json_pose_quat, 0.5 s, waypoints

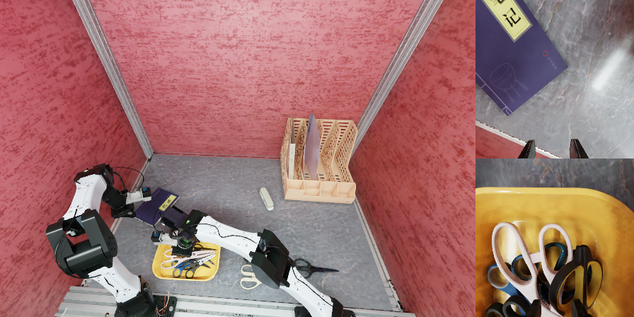R 177 221 68, -6 38 -92, 100 5 -4, 23. L 285 435 129, 7 -15 -99, -86 -51 1, 29. Camera -86 -17 862, 69 5 -72, 7 -100 0
{"right": {"position": [0.177, 0.221, 0.068], "rotation": [0.155, -0.679, -0.708, -0.120], "gripper": 0.023}, "left": {"position": [0.285, 0.435, 0.129], "rotation": [0.048, 0.865, -0.495, 0.069], "gripper": 0.029}}

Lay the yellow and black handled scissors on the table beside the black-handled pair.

{"right": {"position": [0.174, 0.228, 0.046], "rotation": [0.155, -0.679, -0.708, -0.117]}, "left": {"rotation": [0.047, 0.865, -0.495, 0.068], "gripper": 0.030}}
